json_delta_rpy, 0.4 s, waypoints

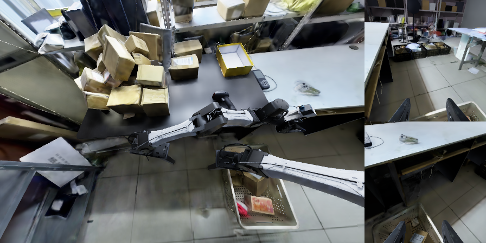R -41 -623 117, 84 -34 -42, -35 -93 5, 46. L 192 -494 72, -13 -99 -12, -99 12 5, 46. Camera -86 -6 551, 44 13 -89, 15 -99 -7

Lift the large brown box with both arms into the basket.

{"right": {"position": {"x": -9.2, "y": 7.8, "z": 4.5}, "rotation": {"roll": 2.4, "pitch": -1.1, "yaw": -1.2}, "grip": 1.00}, "left": {"position": {"x": 22.2, "y": 0.2, "z": 24.2}, "rotation": {"roll": -4.3, "pitch": -2.0, "yaw": 4.0}, "grip": 1.00}}
